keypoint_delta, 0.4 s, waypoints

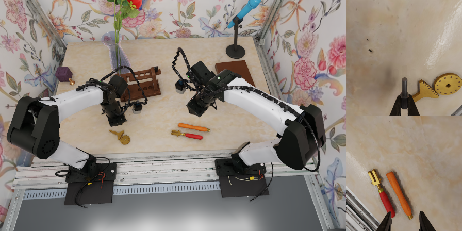R 73 688 401, -26 95 19, 60 0 80, 33. L -247 783 390, 1 100 1, 38 0 -92, 10. Camera 829, -1 88 47, 100 1 0

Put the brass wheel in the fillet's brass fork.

R500500500497501496503501504 L513497506488500504510501488
